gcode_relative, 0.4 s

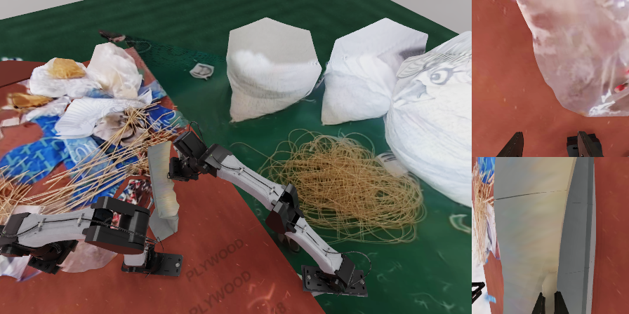R 262 276 176, 2 71 -71, 28 -68 -68, 9. L -26 540 139, -3 12 -99, 97 -23 -5, 49. Camera -147 28 940, 56 3 -83, 8 -100 2

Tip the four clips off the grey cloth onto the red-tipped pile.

T1 G91 G1 X-0.3 Y-0.5 Z-0.2 A0.2 B-0.1 C0.0 S0.0
T2 G91 G1 X0.0 Y0.0 Z0.0 A0.0 B0.0 C0.0 S49.7
